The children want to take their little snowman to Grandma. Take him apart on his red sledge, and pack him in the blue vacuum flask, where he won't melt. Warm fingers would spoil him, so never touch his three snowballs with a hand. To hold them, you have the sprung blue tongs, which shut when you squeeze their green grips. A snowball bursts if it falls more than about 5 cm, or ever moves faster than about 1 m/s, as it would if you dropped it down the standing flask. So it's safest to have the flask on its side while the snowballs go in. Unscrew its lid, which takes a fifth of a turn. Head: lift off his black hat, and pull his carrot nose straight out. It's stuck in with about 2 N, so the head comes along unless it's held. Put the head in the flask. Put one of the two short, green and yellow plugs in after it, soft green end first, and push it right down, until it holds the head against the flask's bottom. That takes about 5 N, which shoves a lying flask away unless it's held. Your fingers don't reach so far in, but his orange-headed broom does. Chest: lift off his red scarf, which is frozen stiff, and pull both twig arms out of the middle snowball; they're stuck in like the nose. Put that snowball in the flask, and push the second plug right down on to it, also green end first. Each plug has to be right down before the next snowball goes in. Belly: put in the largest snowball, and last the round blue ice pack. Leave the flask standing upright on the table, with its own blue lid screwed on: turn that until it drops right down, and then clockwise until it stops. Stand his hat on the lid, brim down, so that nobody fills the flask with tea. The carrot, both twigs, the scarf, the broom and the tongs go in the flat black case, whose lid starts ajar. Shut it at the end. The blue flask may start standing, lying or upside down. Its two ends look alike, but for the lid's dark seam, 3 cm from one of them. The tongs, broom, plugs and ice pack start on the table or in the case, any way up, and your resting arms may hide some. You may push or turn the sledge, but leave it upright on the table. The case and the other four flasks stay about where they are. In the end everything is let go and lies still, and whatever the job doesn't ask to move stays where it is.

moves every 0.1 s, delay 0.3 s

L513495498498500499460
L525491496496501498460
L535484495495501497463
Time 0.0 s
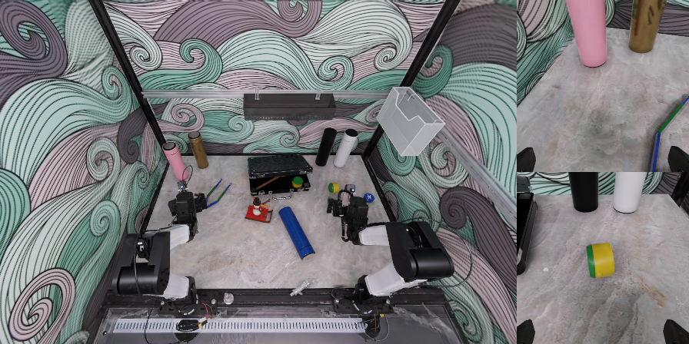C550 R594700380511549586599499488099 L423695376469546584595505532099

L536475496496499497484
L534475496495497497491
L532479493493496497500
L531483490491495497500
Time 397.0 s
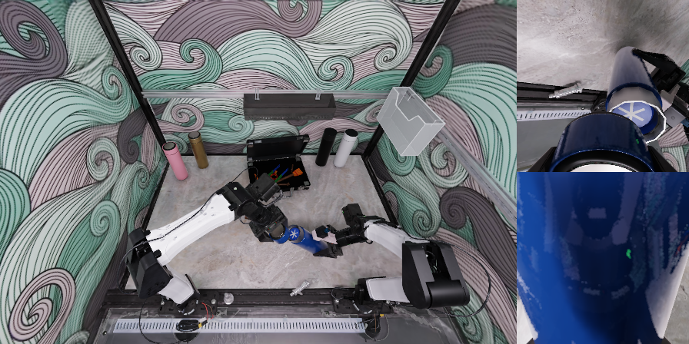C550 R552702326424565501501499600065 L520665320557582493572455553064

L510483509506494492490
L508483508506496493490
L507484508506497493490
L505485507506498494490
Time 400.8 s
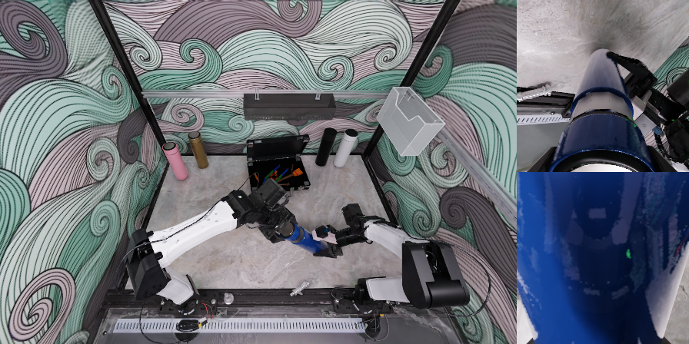C550 R552702326424565501501499600065 L527666323565576501561447559064

L499501503502504499490
L499501503502504499490
L501502501502504500490
L503502499502503500490
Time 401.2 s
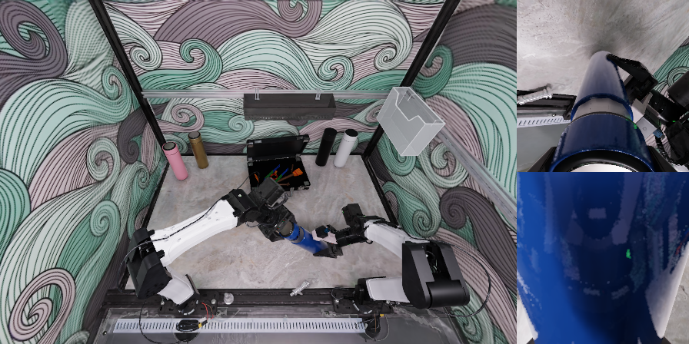C550 R552702326424565501501499600065 L527666324565576500562447557064

L505502497502503500490
L506501496502503499490
L505501497502503499490
L505504499500501500490
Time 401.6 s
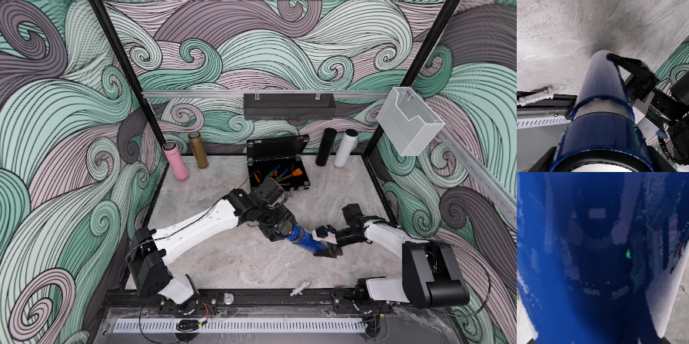C550 R552702326424565501501499600065 L527667324565576499563446556064

L505505501499499500490
L506505501
L505505503501498500490
L504505504502497500490
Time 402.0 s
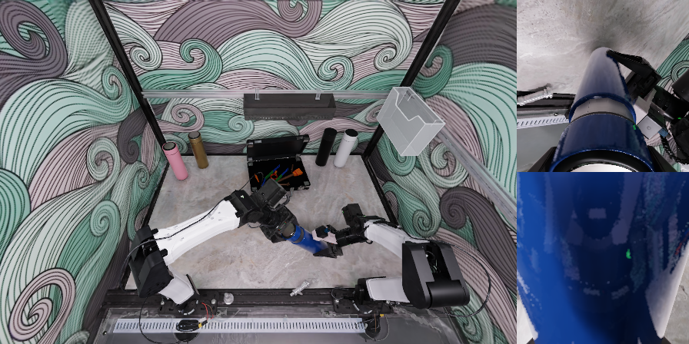C550 R552702326424565501501499600065 L529668323565576498564446555064

L504506506503497501490
L504506507504497502490
L503505504502499501490
L502503501500500500490
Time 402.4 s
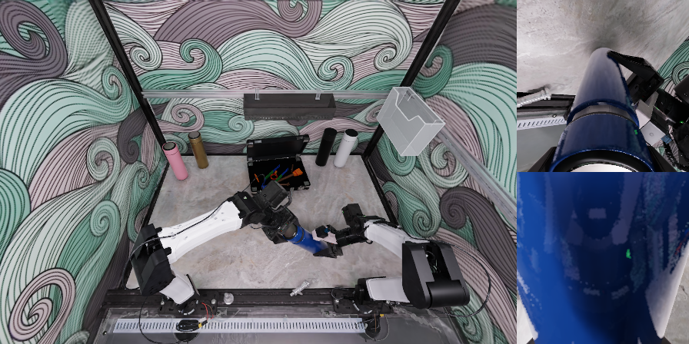C550 R552702326424565501501499600065 L530670323565576499563446556064

L501501499
hold
hold
hold
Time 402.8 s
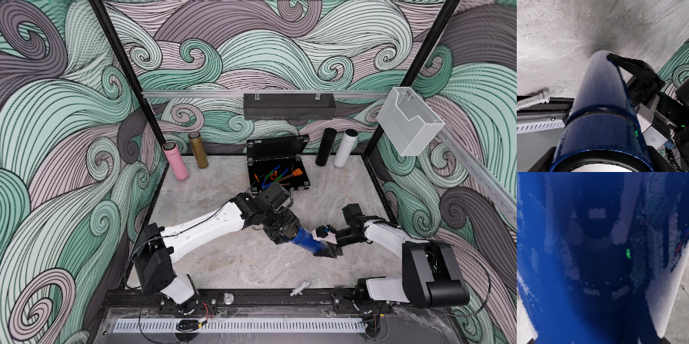C550 R552702326424565501501500600065 L531671324565576499563446556064

hold
L500500499506509500490
L500500499514517500490
L500500499520525499490
L500500499523529499490
L500500499525531499490
L500500499526532499490
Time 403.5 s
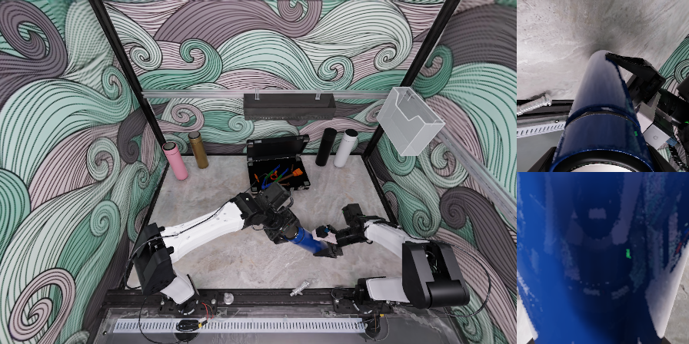C550 R552702326424565501501500600065 L531671324565576499568442544064

L500500499526532499490
L500500499526532499490
L500500499527533499490
L499500499527533499490
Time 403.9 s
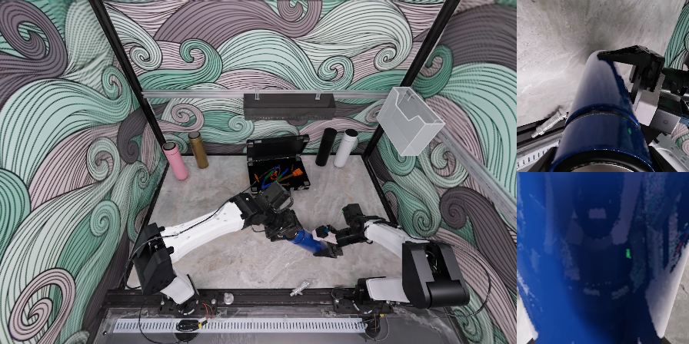C550 R553702326425566502501499600065 L531671324565576498576435510064

L499500499527533499490
L500500499527533499490
L500500499527533499490
L500500499527532499490
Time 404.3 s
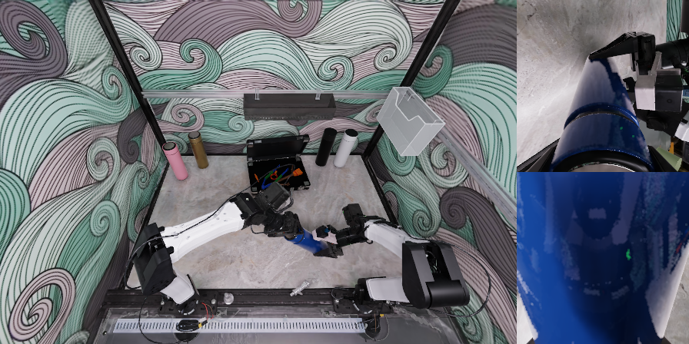C550 R553702326425566501501499600065 L530671324565576498572437472064

L500500499527532499490
L500500499527533499490
L500500499527533499490
L500500499527533499490
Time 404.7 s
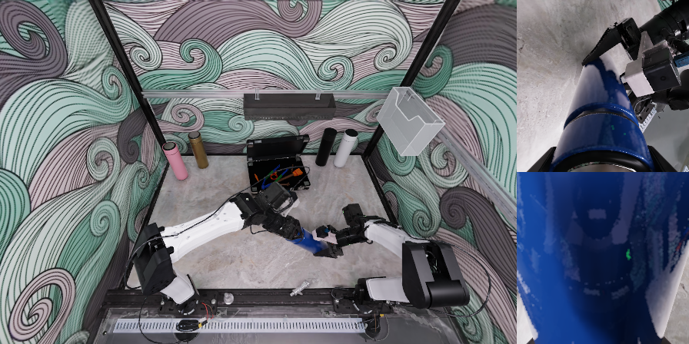C550 R553702326425566501501499600065 L530672324565576497559448438064

L500500499527533500490
L500500499526533500490
L500500499526533500490
L500500498526533499490
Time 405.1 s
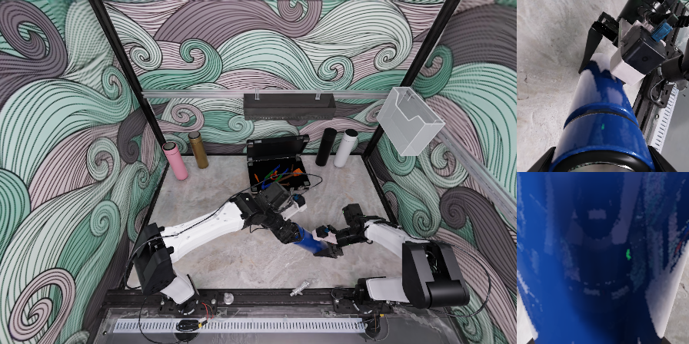C550 R553702326425566501501500600065 L530672325564577497536467413064

L500499498526532499490
L500499498526532499490
L500499498526533499490
L500499498527533499490
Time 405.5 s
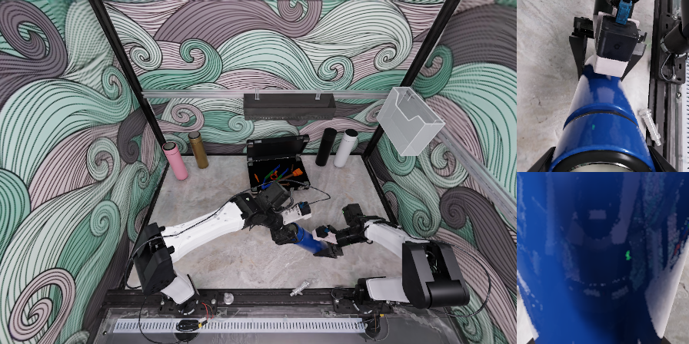C550 R553702326425566501502500600065 L530672325563577497508490401064

L500499498526533499490
L500499498526533499490
L500498498526533499490
L500498498527533499490
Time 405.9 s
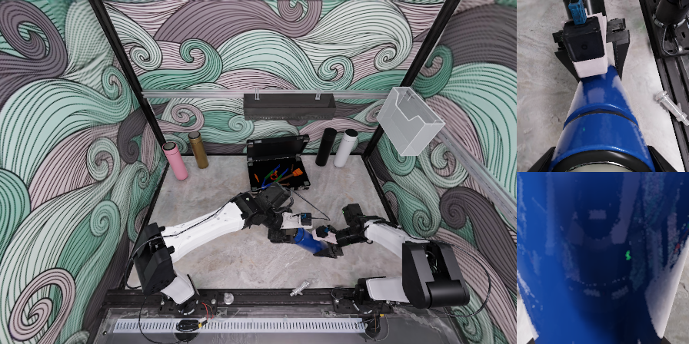C550 R553702326425566501502500600065 L530672326563578497478514403064

R499498499 L500498497528534499490
R499499499 L500498497527533499490
R499499499 L500498497526533499490
R499499499 L501499498526533499490
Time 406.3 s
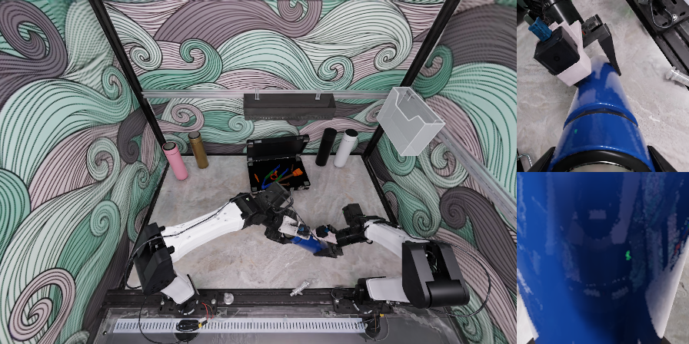C550 R553702326425566502502500600065 L531672326562578498452536420064

L501499498526533499490
L501499498526533499490
L501499498526533499490
L500499498526533499490
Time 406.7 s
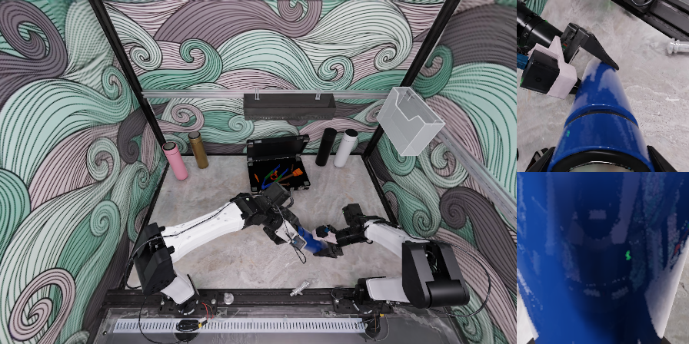C550 R553702326425566501502500600065 L531671326562578498432552448064

L500499498519524499490
L501500498512516499490
L501500498506509500490
L501500498503505500490
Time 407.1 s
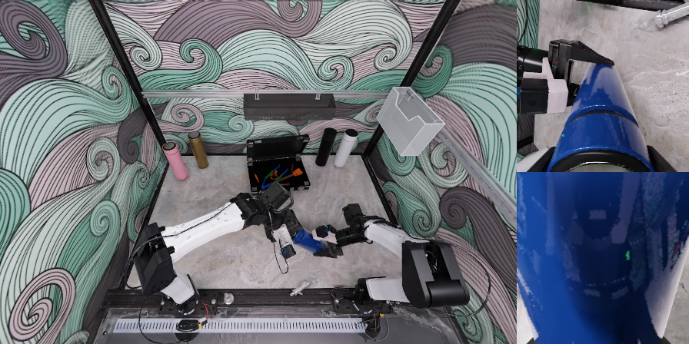C550 R553702326425566501502500600065 L531671326562578499423561483064

L500500500500500500490
L500500500500500500490
hold
hold
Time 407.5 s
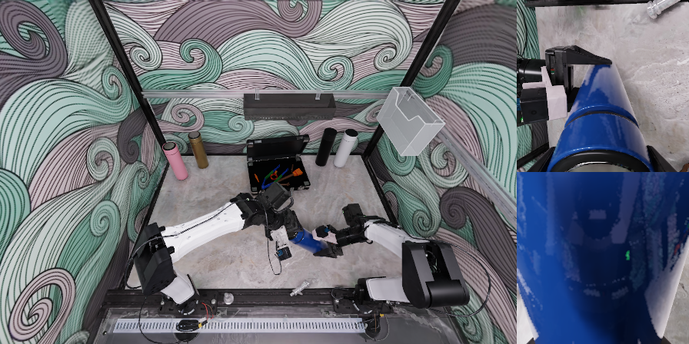C550 R553702326425566501502500600065 L531671326562578499422562490064

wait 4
L500500500495494500490
L500501500490487500490
L501501501486482500490
L501502501483479500490
L502502501482477500490
L503503501482476500490
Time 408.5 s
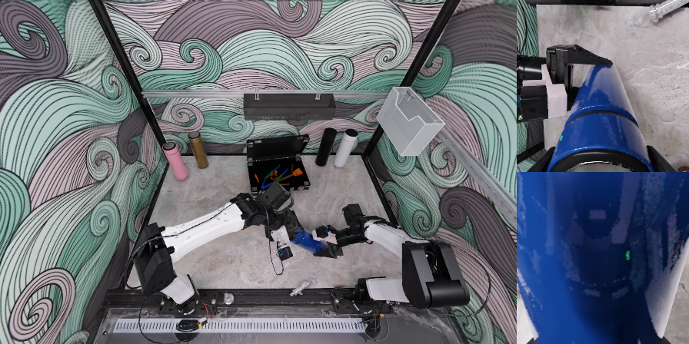C550 R553702326425566501502500600065 L531671325562578498423561481064

L503503501482476500490
L503504501482476500490
L504504502482476499490
L504504502482476499490
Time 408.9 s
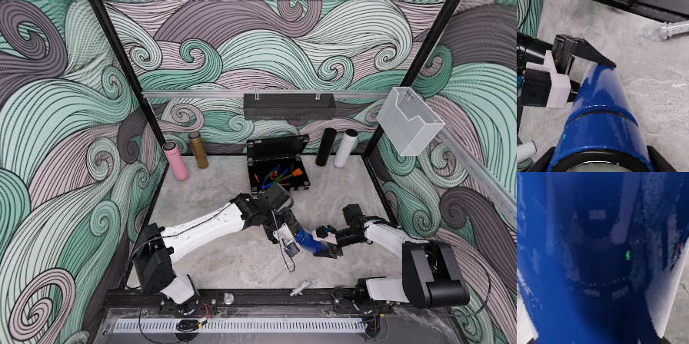C550 R553702326425566501501499600065 L531671325562578498429555455064

R500499501 L504504502481476500490
R500499502 L504504502481475500490
R500498502 L504504503481475500490
R500498502 L504504503481475500490
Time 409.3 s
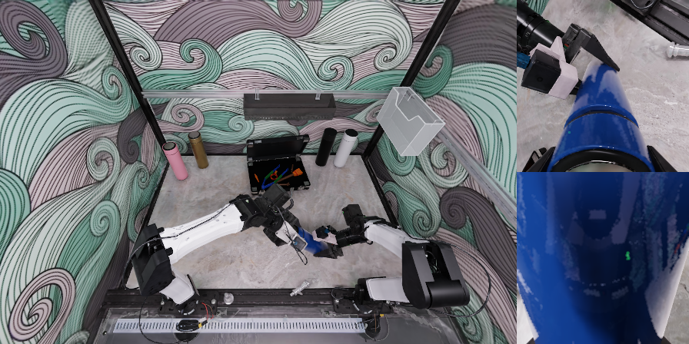C550 R553702326425566501501499600065 L531672325563578498441546433064

R500498502 L504504503480476500490
R500498502 L504504503481476500490
R500498502 L504504503481476500490
R499498502 L504504503480476500490
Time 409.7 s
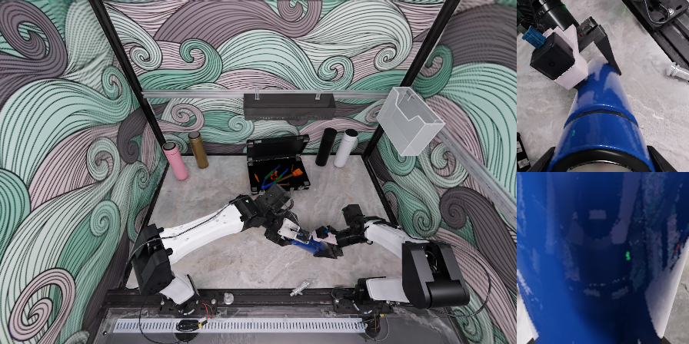C550 R553703326425566501501500600065 L531672325563578498458532415064

R499498502 L504504503480476500490
R500498503 L504504503480476500490
R500499503 L504504503481476499490
R500499503 L504504503481477499490
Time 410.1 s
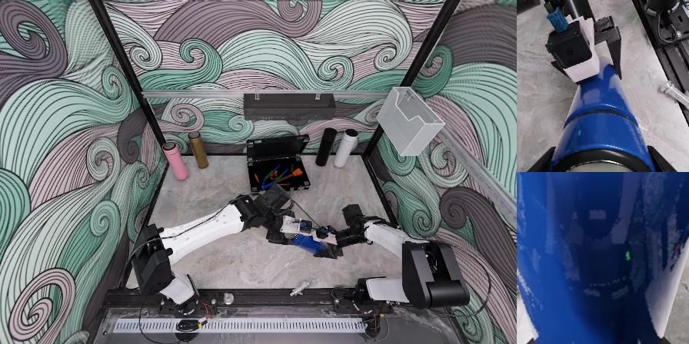C550 R553702326425566501501499600065 L531672325563578498478515404064

R500499503 L503504503481477500490
R500499503 L503503503482477500490
R500499503 L503503503481477500490
R500499503 L503503503481477500490
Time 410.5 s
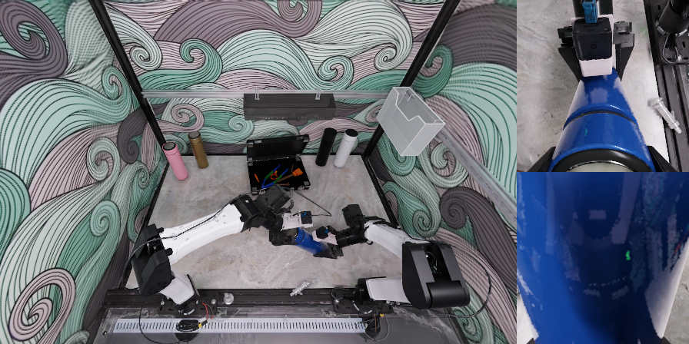C550 R553702325425566501501500600065 L530672324564577498500497400064

R500499503 L503503503487483500490
R500499503 L503503503492490500490
R500499503 L502502503496495500490
R500499503 L502502503499497500490
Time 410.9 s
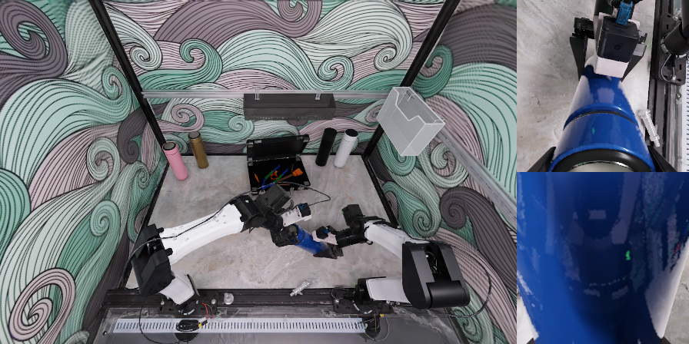C550 R553702325425566501501499600065 L530672324564577498521481404064

R500499503 L500500500500500500490
R500499503
R500499503
R500499503
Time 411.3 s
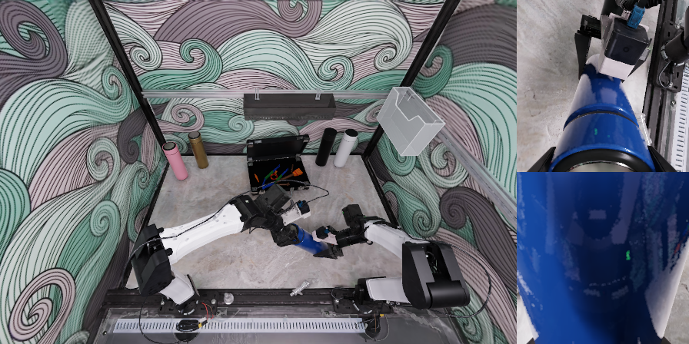C550 R553702325425566501501499600065 L530672324564577498524478406064

R500499503
R500499503
R500499502
R500499502
R500499502
R500499502
R500499502
R500499502
R500499502 L500500500503504500490
R500499502 L500500500507507500490
L500501500510511500490
R500499501 L500501500512513500490
L501501500513514500490
L501501500514514501490
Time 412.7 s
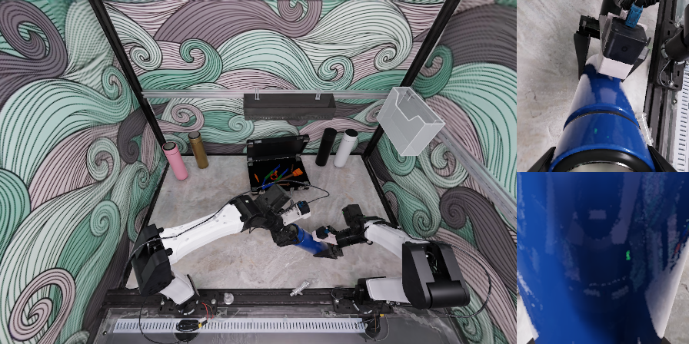C550 R553702325425566501501499600065 L530672324564577498520481404064

L501501500514514501490
L501502500514515501490
L501502500514515501490
L501502500514515501490
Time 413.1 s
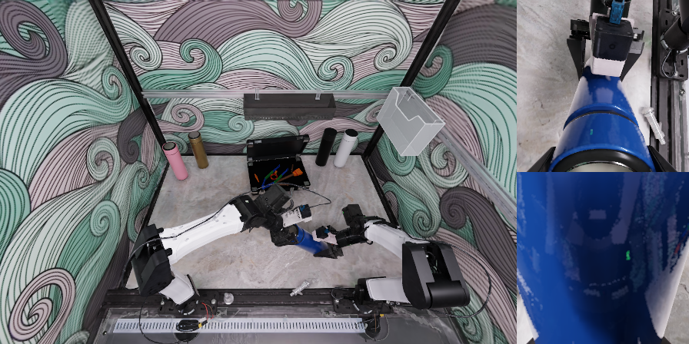C550 R553702326425566501501499600065 L530672324564577499509491401064

L501502499514515501490
R501502499 L501504498512515501490
R502503498 L501505498512516501490
R502503498 L501506498512516501490
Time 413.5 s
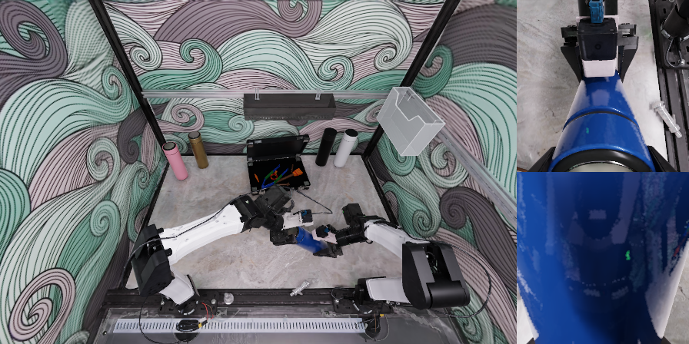C550 R552701326424565502501498600065 L531672325564577501496504400064

R502503498 L502506498512516501490
R501503498 L502506498512516501490
R501503498 L503507498512516501490
R501503498 L503507498512516501490
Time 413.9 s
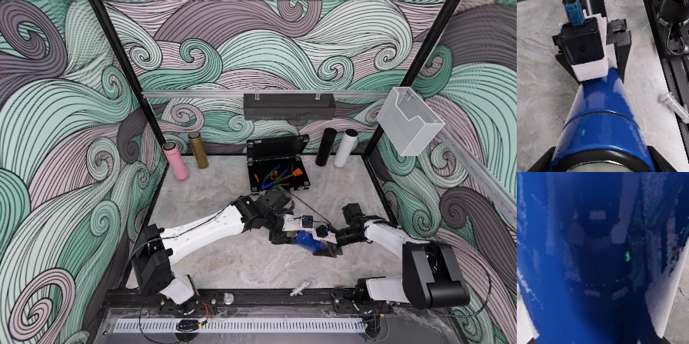C550 R552701327424565502501498600065 L531672325563577501483515403064

R501502498 L503507498512516501490
R501502498 L503507498512516501490
R501502498 L504507498513518501490
R501502498 L504507498515520501490
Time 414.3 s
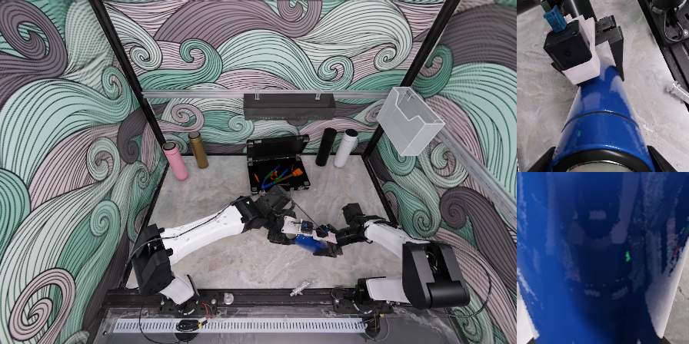C550 R552701327424565502501498600065 L531672325563577501470526408064

R500502498 L504507498516521501490
R500502498 L504507498517522501490
R500501498 L504507497517522501490
L505508498518523501490
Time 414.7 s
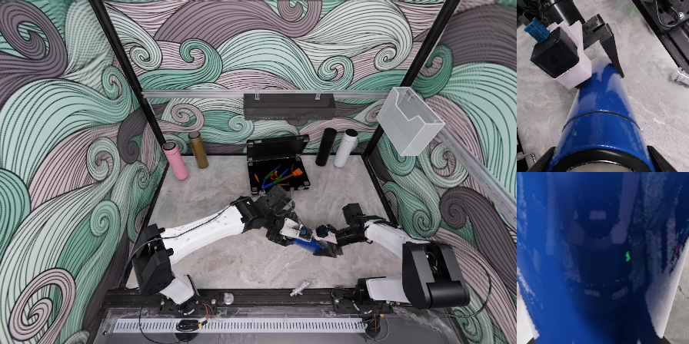C550 R552702327424565502501498600065 L532672326563578501456537418064

L505507498518523501490
L505507498518523501490
L506508498518523501490
L505508498518523501490
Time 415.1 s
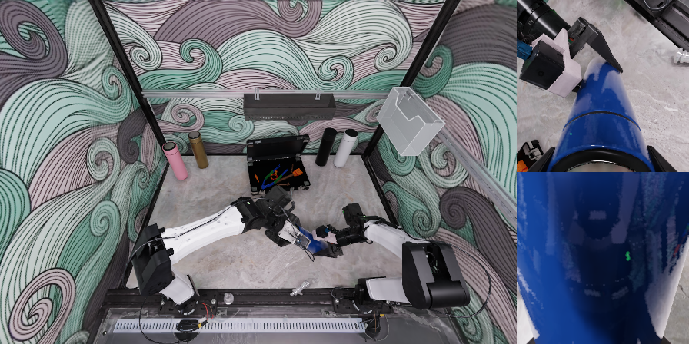C550 R552702326424565502501499600065 L532673326563578502442549435064

L505508498518523501490
L506508498518523501490
L506508498518523501490
L506508498518523501490
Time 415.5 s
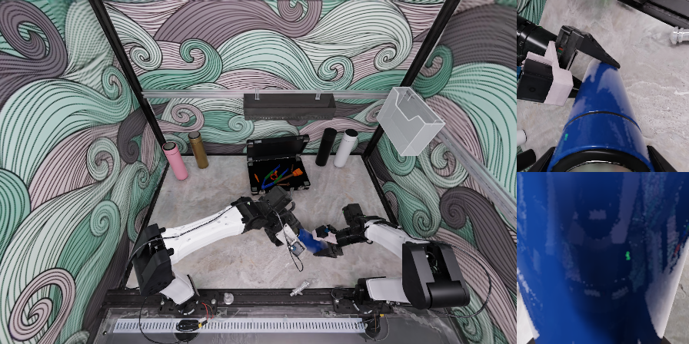C550 R553702326425566502501499600065 L532673326563578502430557456064

L506508498518524501490
L505507498519524501490
L505507498514519501490
R499499499 L505507498510513501490
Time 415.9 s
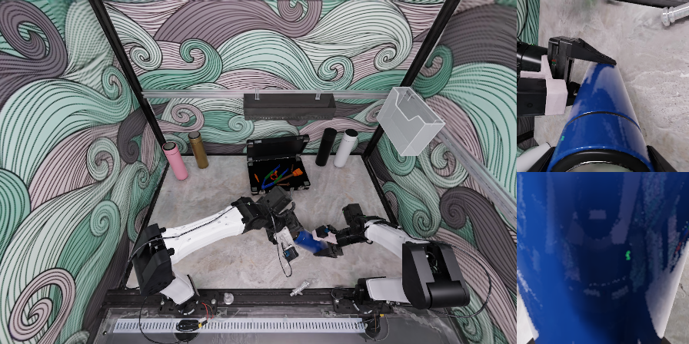C550 R553702326425566502501498600065 L533673326562578503424562479064

R499499499 L505507498506509501490
R499499498 L505507498504507501490
R499499498 L500500500500500500490
R499499498
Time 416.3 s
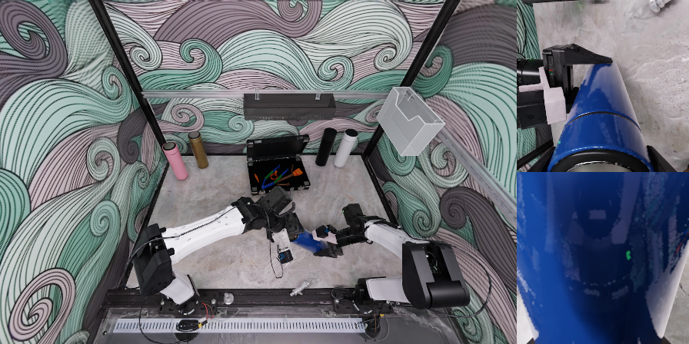C550 R553702327425566502501498600065 L533673325562578503422563494064

R499499498
R499499498
R499499498
R499499498
R499499498
R499499498
R499499498
R499499499
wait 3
L500500500502502500490
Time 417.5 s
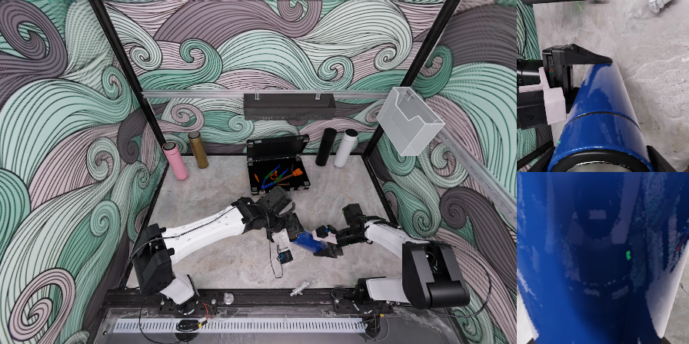C550 R553702326425566502501499600065 L533673325562578503422562493064

L500500501504504500490
L500500501505505500490
L500500501506507500490
L500500501508508500490
L500500501509510500490
L500500500500500500490
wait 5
L501499501501501500532
L501500501501501500532
R501500502 L500500501501500500523
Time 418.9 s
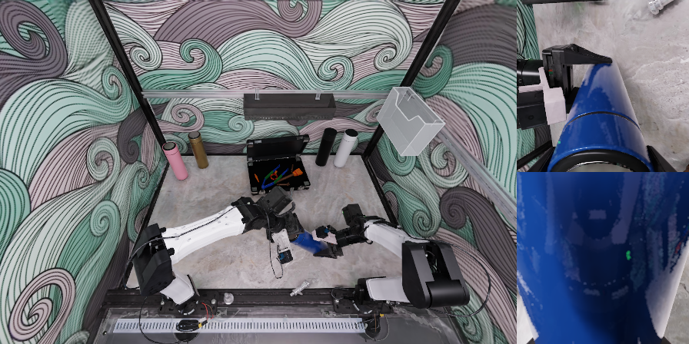C550 R553702326425566501501500600065 L533673325562578502422562493064

R506505505502502496490
R507507505502502494490
R507507505502501494490
R507507504502501495490
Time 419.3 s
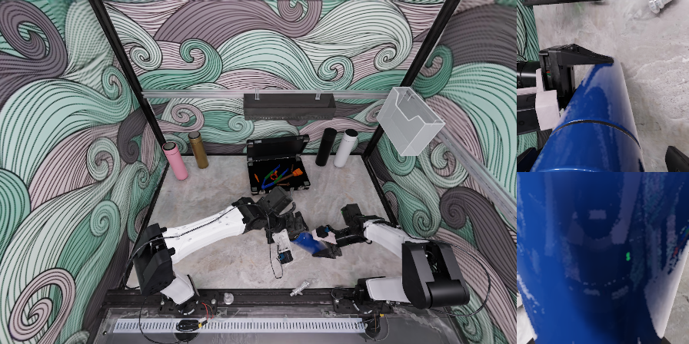C550 R550700325421561499499501600065 L533673325563578502422563494095

R506507504502501495490 L487486499500500500500
R505506503502501496490 L476473499499501500500
R503504502501500497490 L466467499498499500500
R502502500 L461463501497497498500
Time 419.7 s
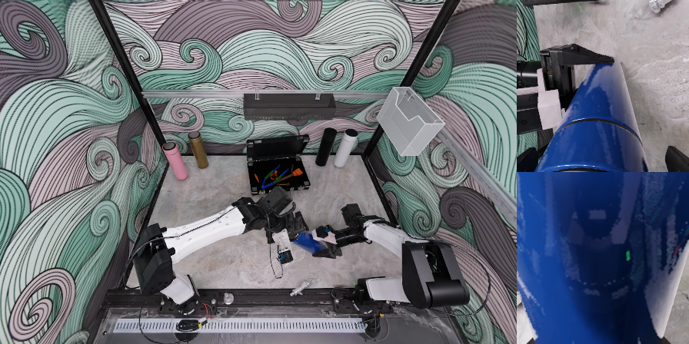C550 R551701325423563500500501600065 L533673325563578502422563495095

R501501500 L461481503492492499500
L462502505488488502500
L473511503488489503500
L473517505488489503500
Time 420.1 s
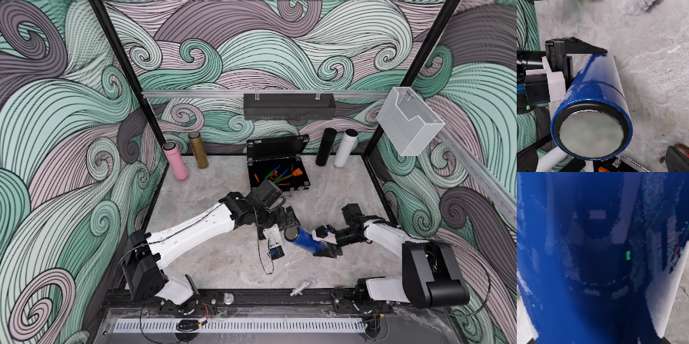C550 R552702326424565501500499600065 L523665327563578505423563490095

L473513509490488501500
L466513513489485501500
L464512513489484501500
L464512511488484500500
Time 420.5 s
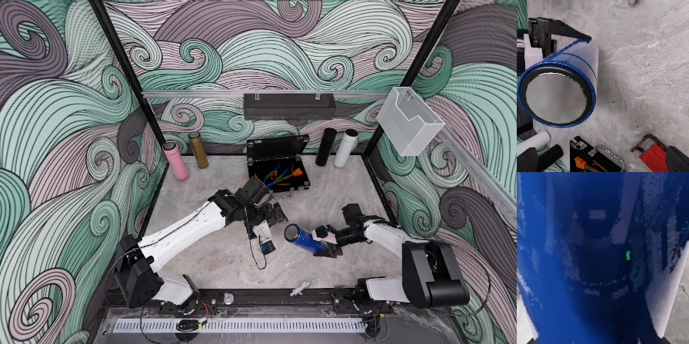C550 R552702326424566501500499600065 L514671331559581505422558475095

L464513510487484500500
L464514509486484500500
L464514508486484500500
L465515507485484500500
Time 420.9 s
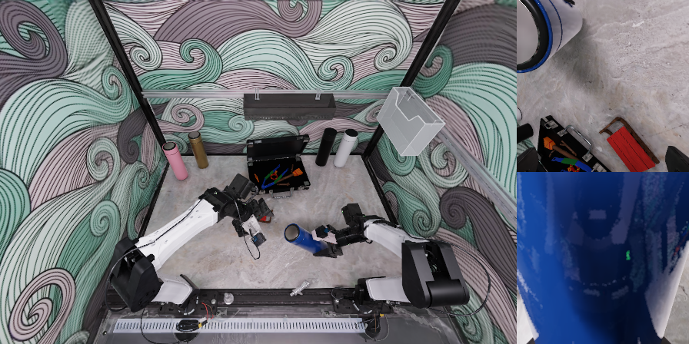C550 R552702326424566501500499600065 L502676338555583508427553456095

L465517507485484500500
L465518507484484500500
L465521507484483501500
L466521507483483501500
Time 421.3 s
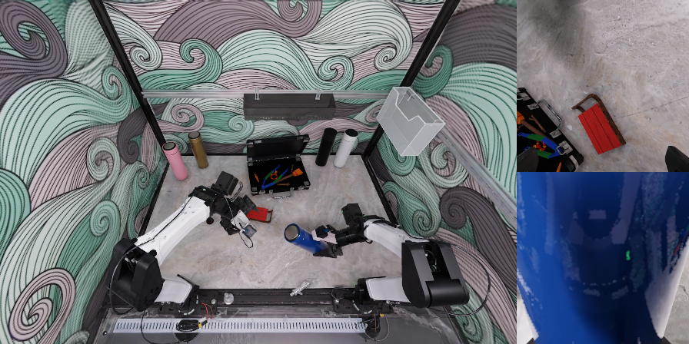C550 R552702326424566500500499600065 L489681344553584510437547438095

L466520507484484500500
L466519508484484500500
L466518508484483500500
L467517508485483500500
